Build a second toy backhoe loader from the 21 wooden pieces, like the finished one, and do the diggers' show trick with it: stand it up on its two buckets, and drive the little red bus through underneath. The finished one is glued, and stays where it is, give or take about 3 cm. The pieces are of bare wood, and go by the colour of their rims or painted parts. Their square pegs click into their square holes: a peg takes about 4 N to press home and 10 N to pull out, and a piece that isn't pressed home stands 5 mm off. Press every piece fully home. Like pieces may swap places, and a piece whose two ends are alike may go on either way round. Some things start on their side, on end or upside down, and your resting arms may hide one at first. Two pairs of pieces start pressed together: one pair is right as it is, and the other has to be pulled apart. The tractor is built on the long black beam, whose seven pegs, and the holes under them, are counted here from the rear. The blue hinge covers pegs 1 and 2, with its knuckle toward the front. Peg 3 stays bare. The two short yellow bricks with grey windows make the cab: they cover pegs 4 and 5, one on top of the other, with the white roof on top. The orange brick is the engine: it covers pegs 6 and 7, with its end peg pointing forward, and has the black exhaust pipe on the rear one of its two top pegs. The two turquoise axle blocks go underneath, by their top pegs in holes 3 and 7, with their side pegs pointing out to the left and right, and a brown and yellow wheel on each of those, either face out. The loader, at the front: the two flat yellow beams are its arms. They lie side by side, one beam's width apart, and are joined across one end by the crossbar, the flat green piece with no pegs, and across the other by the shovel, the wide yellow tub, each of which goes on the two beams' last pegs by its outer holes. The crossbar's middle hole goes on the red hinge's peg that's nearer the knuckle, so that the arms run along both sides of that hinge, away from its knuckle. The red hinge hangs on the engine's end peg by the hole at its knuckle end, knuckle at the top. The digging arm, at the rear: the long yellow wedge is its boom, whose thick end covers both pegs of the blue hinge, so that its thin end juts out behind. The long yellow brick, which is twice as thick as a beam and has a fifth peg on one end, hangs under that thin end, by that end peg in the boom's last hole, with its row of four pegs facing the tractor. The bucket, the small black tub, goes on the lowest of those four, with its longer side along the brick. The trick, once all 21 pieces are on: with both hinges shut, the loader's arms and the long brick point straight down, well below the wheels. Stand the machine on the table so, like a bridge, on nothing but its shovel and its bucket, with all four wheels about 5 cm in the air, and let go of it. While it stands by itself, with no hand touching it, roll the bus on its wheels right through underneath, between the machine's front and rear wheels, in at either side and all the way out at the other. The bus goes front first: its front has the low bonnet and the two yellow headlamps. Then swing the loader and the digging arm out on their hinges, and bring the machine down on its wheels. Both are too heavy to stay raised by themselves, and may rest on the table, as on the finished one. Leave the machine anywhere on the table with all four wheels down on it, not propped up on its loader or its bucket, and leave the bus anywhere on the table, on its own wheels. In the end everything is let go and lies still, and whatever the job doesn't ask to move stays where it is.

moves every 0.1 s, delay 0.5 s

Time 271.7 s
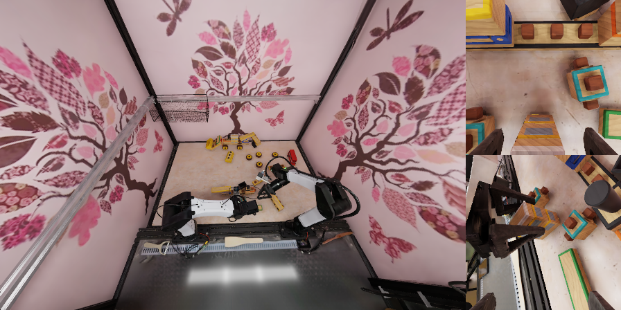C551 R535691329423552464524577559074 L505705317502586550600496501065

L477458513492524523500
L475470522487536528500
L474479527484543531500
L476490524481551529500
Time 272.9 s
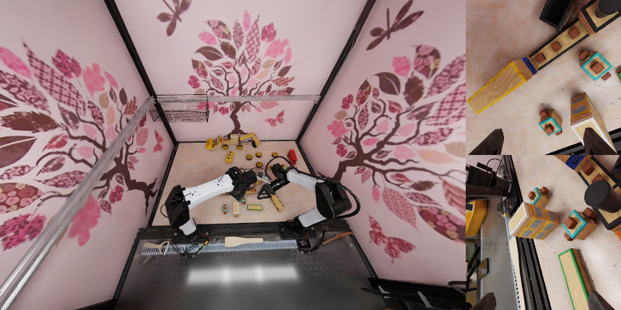C551 R535691329423552464524577559074 L499684329495597523577518439065

L496514510496532495500
L498514504498521496500
L498514501499513498500
L500506499500508498500
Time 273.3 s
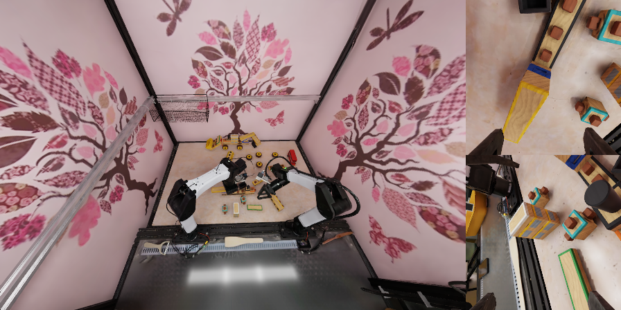C551 R535691329423552464524577559074 L491690340498600502533502406065

L499500500500505499500
L499496499500503499500
L497495498
L497494498
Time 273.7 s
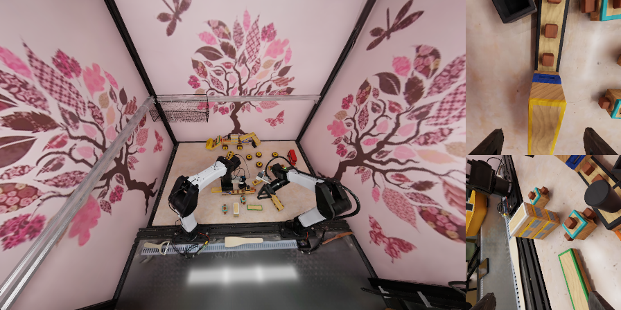C551 R535691329423552464524577559074 L489696343502600498511497401065

L496494497
L496494497
L497494497
L497494497
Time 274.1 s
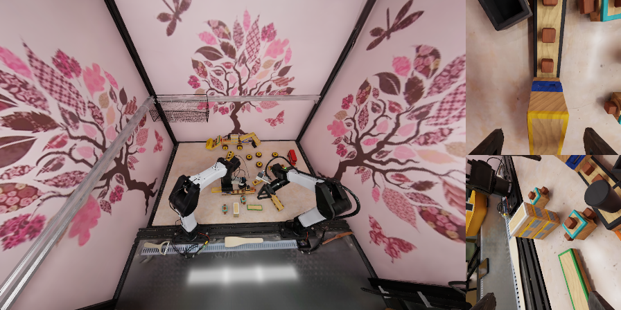C551 R535691329423552464524577559074 L490698344503600498506498400065

L497494497
L497494497
L497494497
L497494498
L500499497
L503504497
L507514497501501499500
L509524498
L509529498
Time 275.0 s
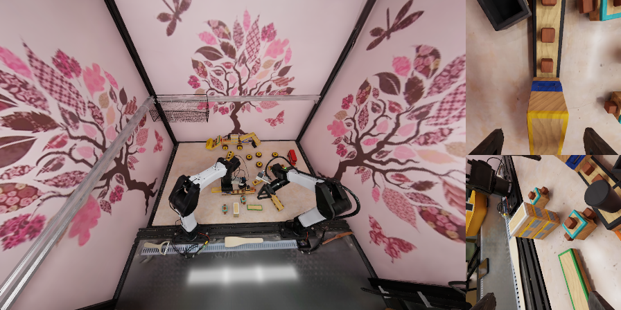C551 R535691329423552464524577559074 L490698344503600498506497400065

L510529500
L509522502
L507516502
L506511501
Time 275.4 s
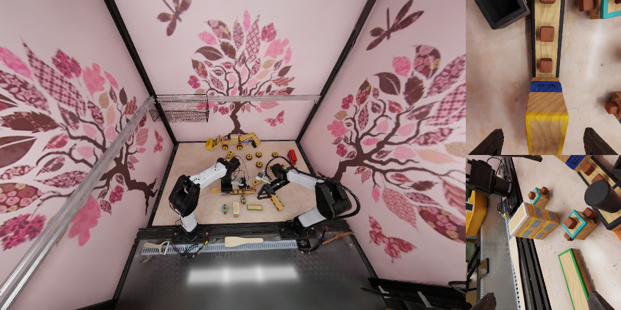C551 R535691329423552464524577559074 L490701343503600497505497400065

L505510499
L504508499
L503506498
L503504497
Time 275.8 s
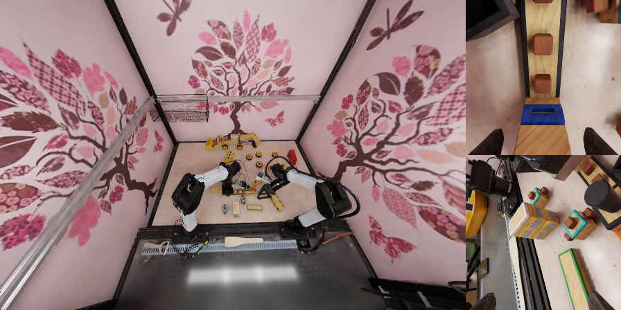C551 R535691329423552464524577559074 L491708343503600497505497400065

L502503497
L502503496
L502503496
L502503496
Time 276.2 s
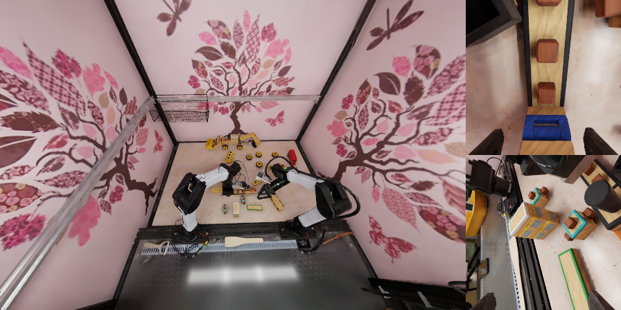C551 R535691329423552464524577559074 L491710344503600498505498400065

L502503496
L502503496
L501502497
L500502498
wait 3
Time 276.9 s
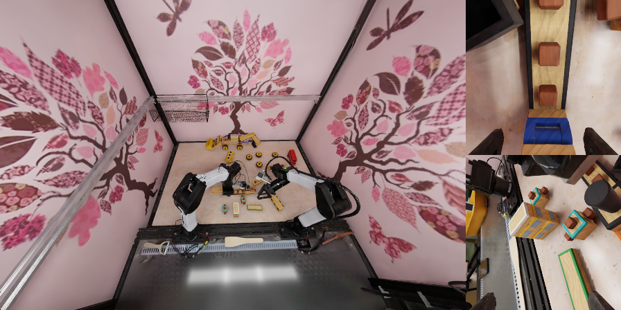C551 R535691329423552464524577559074 L492710344503600498505498400065

hold
L500500500499501500460
L500500500500501500460
L500500500500501500460
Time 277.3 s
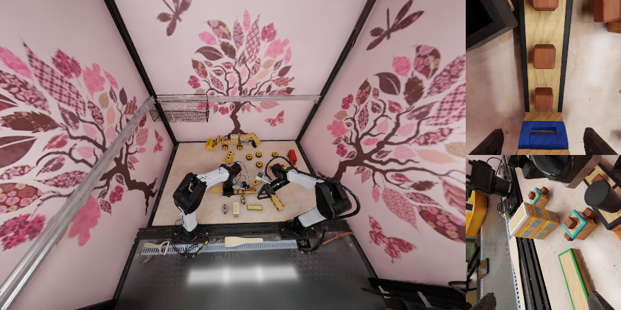C551 R535691329423552464524577559074 L492711343503600498505498400065

L500499501500501500470
L500499500500501501470
L500499500500500500470
hold
hold
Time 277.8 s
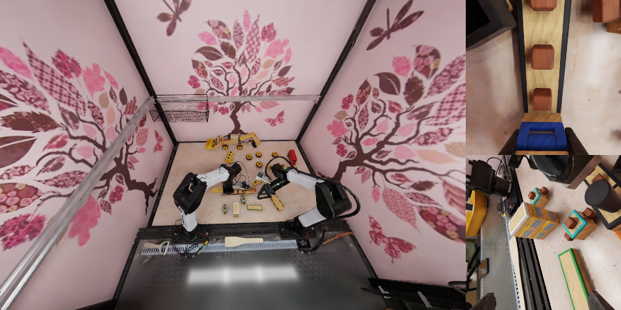C551 R535691329423552464524577559074 L492711343503600497505497400031

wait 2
R505498505500503500500 L500492501
R509495509500506501500 L500485501
R517490518500512501500 L500474501
R523486523500515501500 L500463501
R523489522500514501500 L498448501502498499490
R520495519500512500500 L493437499502496499490
R512502512500507501500 L485428494502492499490
R507507507500504501500 L478424489502489499490
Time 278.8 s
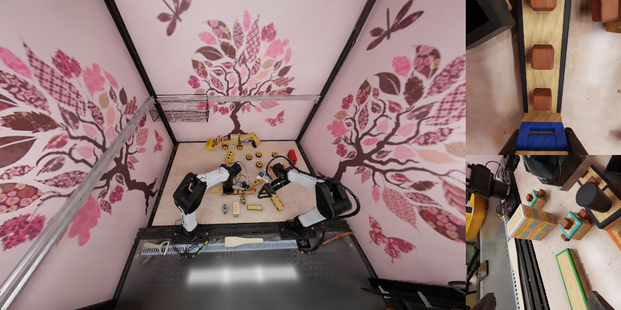C551 R536691331421552467526577558074 L492711342503600497505496400031

R503507503 L474431492501482500490
R501506501 L471439498500476500490
R501503500 L480472514500473500490
R501502499 L489501525500473500490
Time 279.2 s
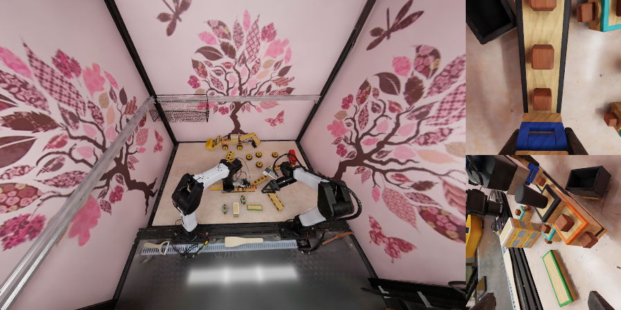C551 R544690339417552480535577553074 L492697343503600496507496400031

R501502499 L500527532500478501490
R501502499 L508541538501481500490
R501502499 L513546542504485499490
R501502499 L513546542505487498490
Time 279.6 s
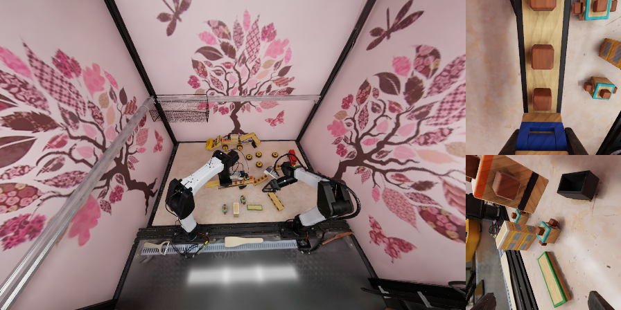C551 R545691340417552481536577553074 L487681342504600498523497403031

R501502499 L510538536506490497490
R500502499 L506532531506492497490
R500502499 L502521522506494497490
L502514518505496498490
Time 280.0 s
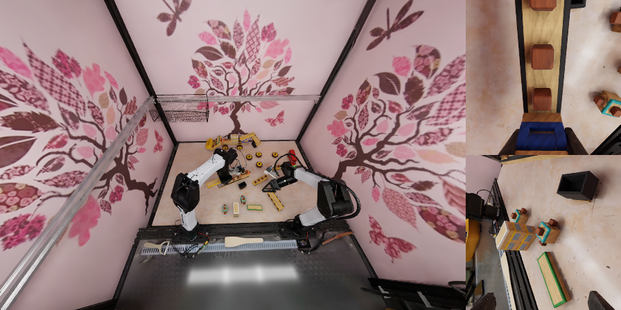C551 R545691340417552481536577553074 L487690349502600494543494410031

L500509514504497498490
L499506512504498499490
L498505509503499499490
L497504508503499499490
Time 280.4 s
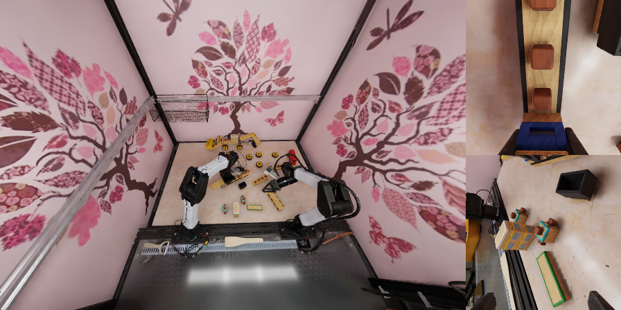C551 R545692340417552481536577553074 L489705357502600495551495414031

L497504508
L497504508
L497501508
L497500507
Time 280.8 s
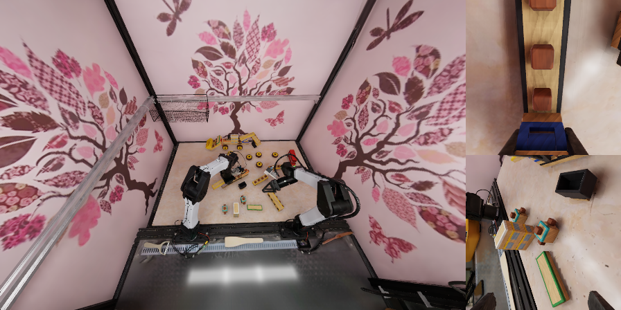C551 R545692340417552481536577553074 L490709359503600497552496415031

L496500506
L496500505
L496500505
L496499505
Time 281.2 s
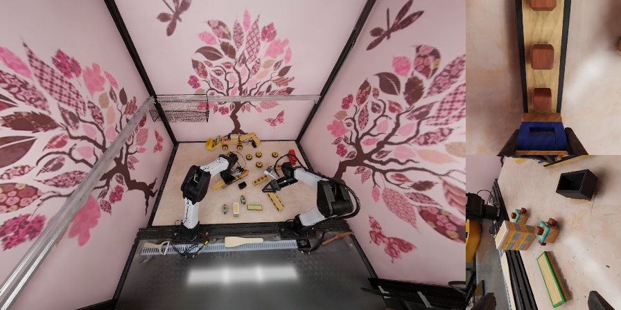C551 R545692340416551481536577553074 L490711360504600498553496415031

L496499505
L496499505
L496499505
L496499505
L496499504
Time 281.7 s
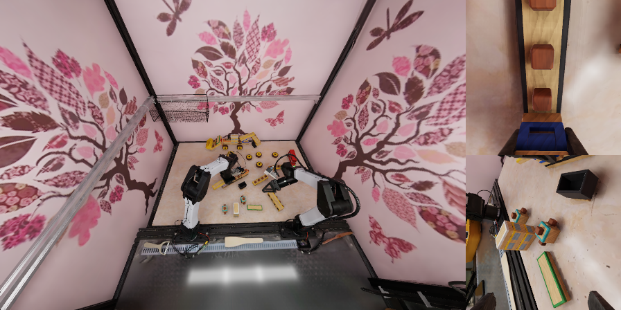C551 R545692340416551481535577553074 L490711360505600498553496415031

L497499503
L499499502
L499499502
L499499502
hold
L499499502
hold
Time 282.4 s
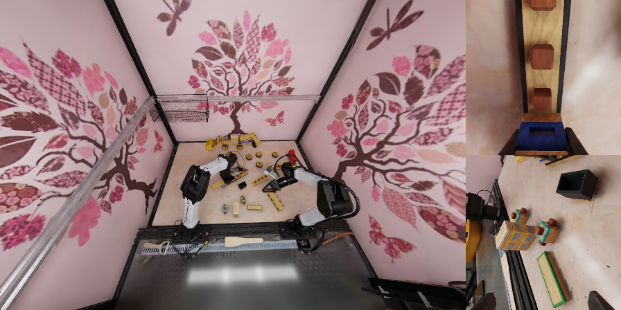C551 R545692340416551481535577553074 L489711361505600499554496416031

hold
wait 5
L502499499500500500534
L503500499500501500534
L503500499500501500529
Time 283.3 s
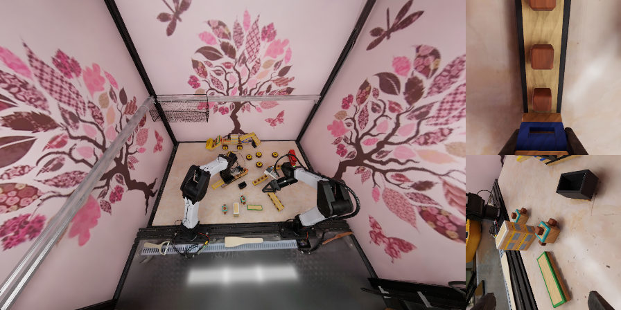C551 R545692340416551481535577553074 L489711361504600499553497415031

L502500498
L502500498
L501500498
L501489498
L501478497
L501463498
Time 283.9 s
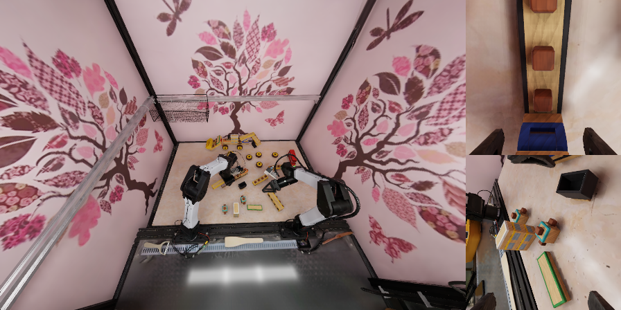C551 R545692340416551481535577553074 L489711361504600500553498415064

L501451498
L504443489500497501500
L507440479500494501500
L515453459501484503500
L525467441502476504500
L527480428504468503500
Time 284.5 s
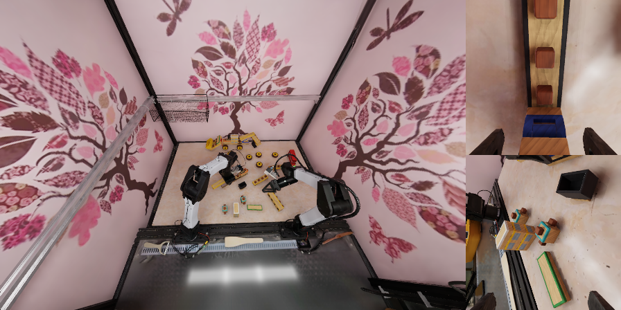C551 R545692340416551481535577553074 L490705363505600500553498415064

L523487426505462502500
L514493429507457500500
L511496435510454498500
L505500436512453495500
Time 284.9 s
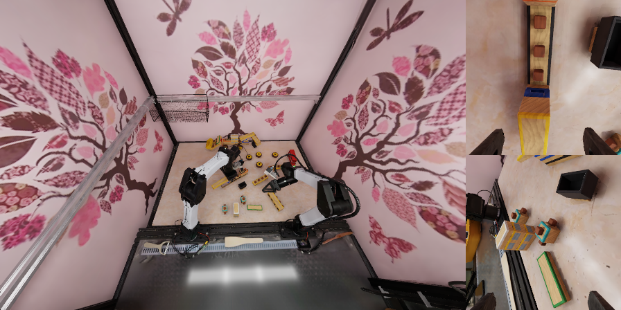C551 R545692340416551481535577553074 L496690356504600504560501420064

L502502438513452492500
L497500443513453488500
L494497448513453486500
L494503463510461487500
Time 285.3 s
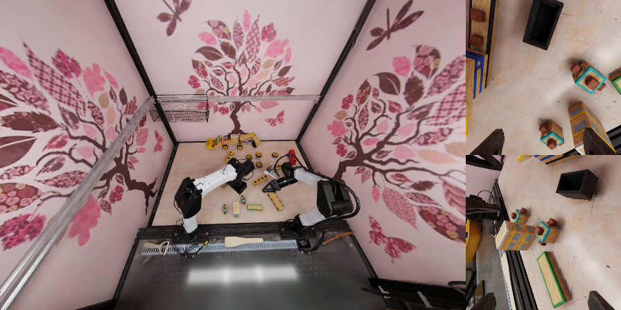C551 R545692340416551481535577553074 L504689330500600509580506440064

L495511476508468490500
L496517491505477494500
L498517498504485496500
L501509501504491497500
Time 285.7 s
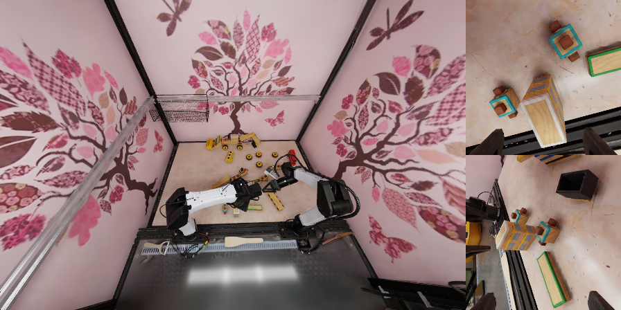C551 R545692340416551481535577553074 L506690309502598521596504474064

L501504501503495498500
L500500500503497499500
L497500500502498501500
L495500499502499502500
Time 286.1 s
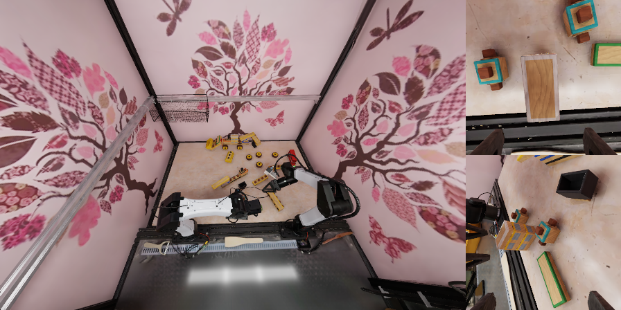C551 R545692340416551481535577553074 L505694302503597526600498496064

L495500499502499502500
L495500499502499502500
L495501499
L495500500
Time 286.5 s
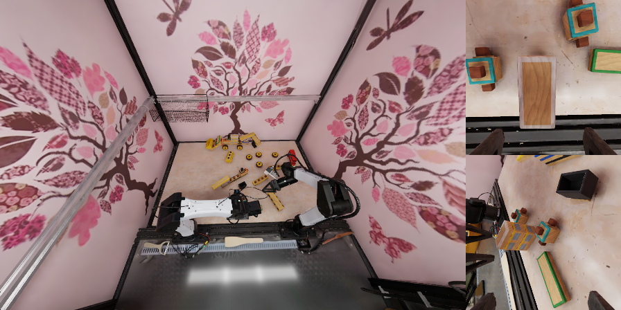C551 R545692340416551481535577553074 L506696302505596527600494501064

L495501499
L495501499502499502500
L495501499502499502500
L494501499502499502500
L493506503502499503500
L492511506502499503500
L493519511502499503500
L494525513502500503500
L496527514502500503500
L498527513502501502500
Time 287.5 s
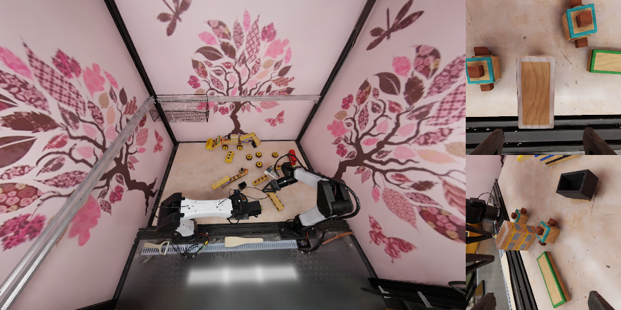C551 R545692340416551481535577553074 L506696302505596527600494501064

L500521510
L500516507
L500511505
L499510504
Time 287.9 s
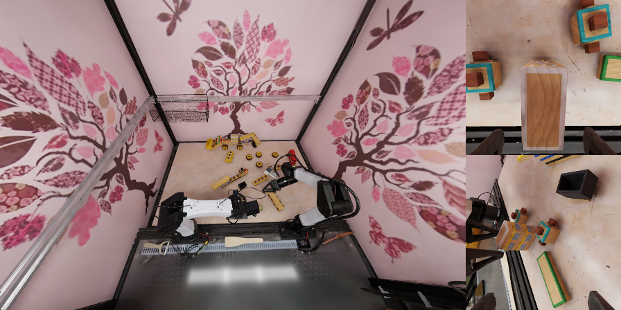C551 R545692340416551481535577553074 L505701305504596527600495502064

L497508503501500503500
L495506502501500503500
L494504502501500503500
L494503502501500503500
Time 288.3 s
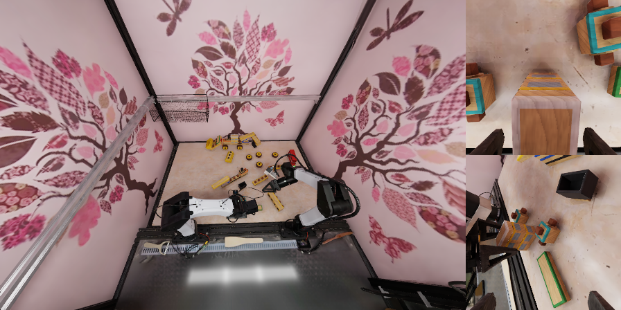C551 R545692340416551481535577553074 L505708307505596528600494502064

L494503501501500504500
L494503501501500504500
L494503501501500503500
L494503501501500503500
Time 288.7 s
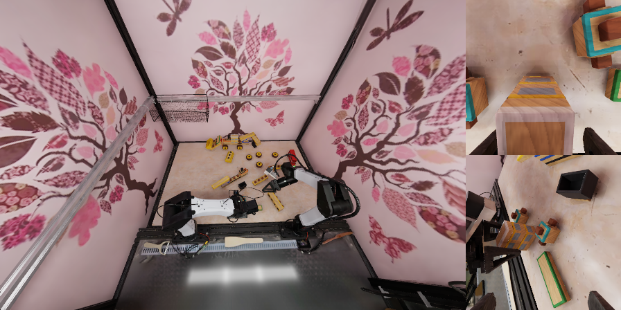C551 R545692340416551481535577553074 L506709308505596528600494501064

L494502501501500503500
L494503501501500504500
L493503501501500504500
L494503501501500503500
L494502501501500503500
L494502501501500503500
L493503501501500504500
L493502501501500504500
L494503501501500504500
L494502501501500503500
L494502501501500503500
L494502501501500503500
L494502501501500503500
L494502501501500503500
L494502501501500503500
L494502500501500503500
L495502500
L496502500
L497501499
L498501499
L498501499500500502460
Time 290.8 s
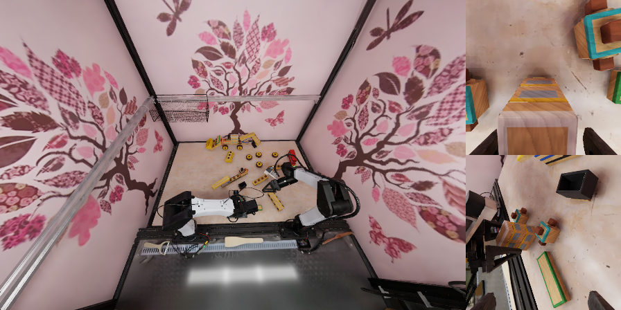C551 R545692340416551481535577553074 L505709308505596529600495501064

L498501499500500502460
L498501499500500501460
L498501499500500501470
L498501499500500501470
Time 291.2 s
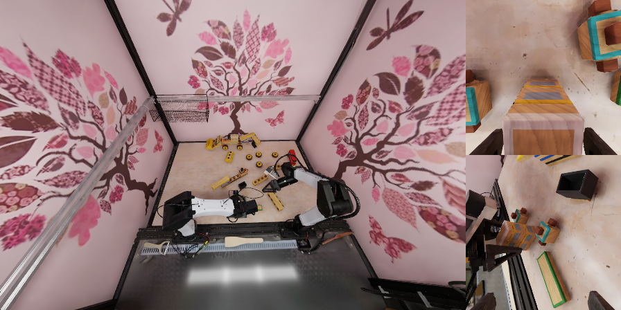C551 R545692340416551481535577553074 L505709308504596529600495501064

L498501499500500501470
hold
L498501499
hold
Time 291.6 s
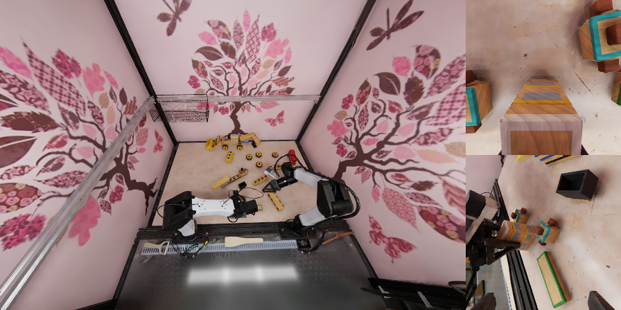C551 R545692340416551481535577553074 L505709308504596529600496501031

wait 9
R499499499 L498490499
R498499498500499499500 L498480499
R498499498 L498465500
L504451501
R498502502505498496500 L513441509499505495490
R496504504509496493500 L515439515498509496490
R492510511518493488500 L516447531495519498490
R490513518527492483500 L518455541492528499490
R486518532537493480500 L518467551492536500490
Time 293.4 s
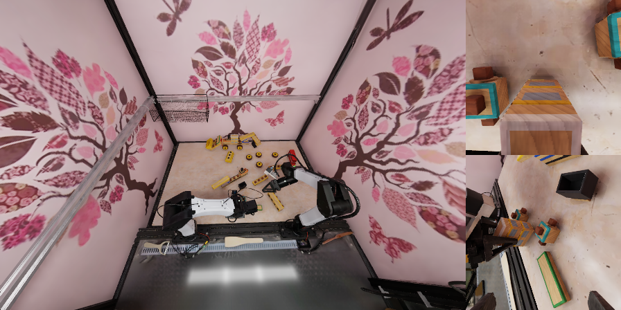C551 R545692340416551481535577553074 L502705308497596528600502501031

R483521543544496478500 L518474553492542499490
R481523549546500481500 L516479555494546496490
R479521554546504485500 L515480558496547493490
R482512553541507491500 L511484561500547490490
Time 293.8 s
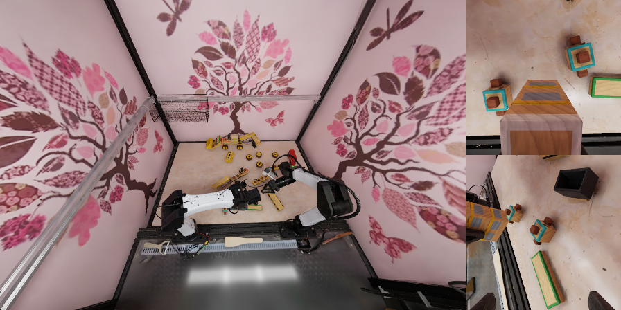C551 R542694340422560481537568563074 L505689318502596527600500493031

R483503550537508495500 L509487564503547489490
R486498543529508498500 L505491563506545487490
R488497535523507499500 L505492565509543486490
R492494527516506500500 L510498554511536486490
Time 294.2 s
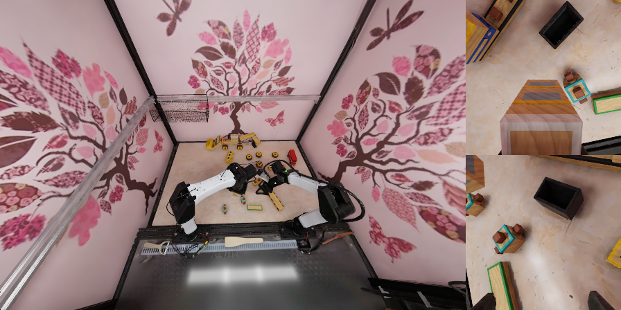C551 R536702344434575497539538584074 L505685335504598518594502465031

R495493521512504501500 L516502546511530486490
R496492516509504501500 L523504533510522487490
R497494512507503501500 L525508526508515489490
R497495510505503501500 L524511522507510490490
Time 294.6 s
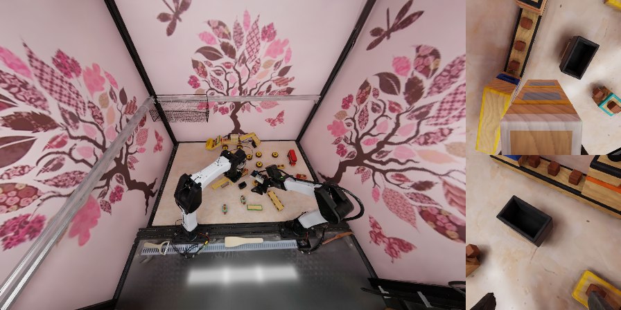C551 R531707353440577522543508590074 L497688355511599509573498432031

R497496509505502501500 L520514520506506492490
R497496508505502501500 L519516519505505493490
R497495508505502501500 L514518516503504495490
R497495508505502501500 L510517512502503497490
